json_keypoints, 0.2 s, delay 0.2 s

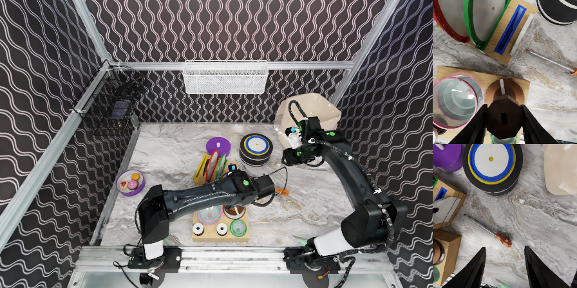R 332 -239 200, 34 16 -93, 27 -96 -7, 52. L 192 -6 150, 41 7 -91, 19 -98 1, 44. Camera -130 56 870, 63 1 -77, 1 -100 -1
{"right": {"points": [291.2, -258.5, 311.6, 321.9, -204.7, 202.7, 341.3, -273.9, 197.8]}, "left": {"points": [142.7, -14.5, 258.9, 197.7, -37.9, 150.0, 185.5, 25.0, 149.1]}}

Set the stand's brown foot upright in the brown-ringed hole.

{"right": {"points": [291.1, -258.4, 311.5, 321.6, -203.9, 202.7, 341.3, -274.3, 197.6]}, "left": {"points": [122.9, -18.5, 237.0, 181.0, -18.0, 131.6, 177.4, 1.7, 131.6]}}
